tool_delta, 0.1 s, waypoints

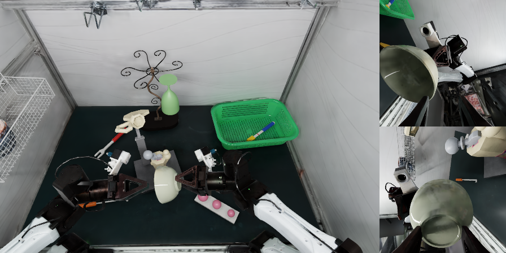R -26 646 322, -96 24 12, 25 96 12, 53. L -135 598 285, 99 3 13, 7 -94 -33, 44. Camera 878, 0 76 65, 100 0 0

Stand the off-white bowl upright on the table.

R500492499502499495459 L503501501499504507501
